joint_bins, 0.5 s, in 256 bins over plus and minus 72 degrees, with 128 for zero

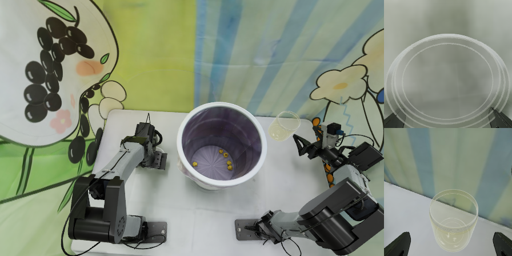R joints -54 90 48 -6 -68 -45, 323 -408 158, 90 34 -28, 35 -93 -1, 92. L joints -6 91 49 -44 1 0, 259 199 15, 6 -2 -100, -11 -99 2, 90. Camera 13 38 820, 46 -2 -89, -2 -100 0

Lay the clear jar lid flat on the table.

128 128 128 128 128 128 255 128 128 128 128 128 128 255
